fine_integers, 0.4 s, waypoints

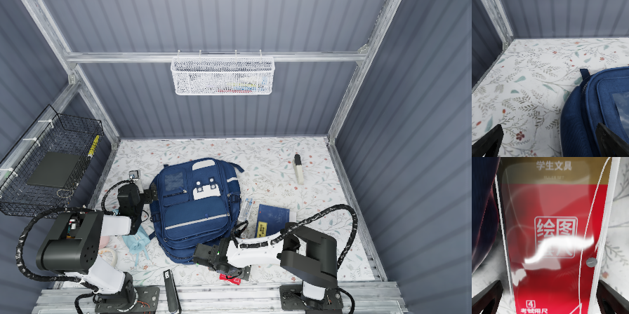R 101 -42 14, 17 -4 -99, -26 -97 0, 92. L 401 338 87, 89 20 -41, 17 -98 -11, 93. Camera -114 -67 903, 63 0 -78, -1 -100 -1
10085,-4160,1378,30821,-4036,2665,9210,40137,33840,8654,-24847,-1232,-15884,9280

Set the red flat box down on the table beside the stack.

10175,-4373,775,30748,-4013,2676,5220,40137,33844,8657,-24833,-1236,-15894,9280
